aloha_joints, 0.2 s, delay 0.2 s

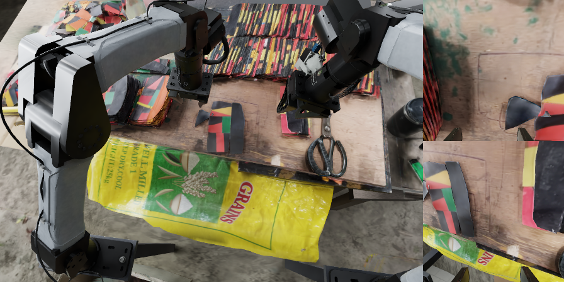R joints 21 111 90 -61 -20 22, 347 -116 116, -1 37 -93, -1 -93 -37, 47. L joints -27 133 113 -73 -5 -23, 397 128 54, -1 11 -99, -6 -99 -11, 51. Camera 60 0 576, 40 11 -91, 12 -99 -7
[-0.467, 2.326, 1.965, -1.271, -0.092, -0.407, 0.55, 0.366, 1.941, 1.568, -1.072, -0.356, 0.390, 0.51]

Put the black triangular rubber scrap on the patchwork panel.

[-0.466, 2.274, 1.840, -1.115, 0.119, -0.377, 0.67, 0.366, 1.941, 1.568, -1.072, -0.356, 0.390, 0.51]
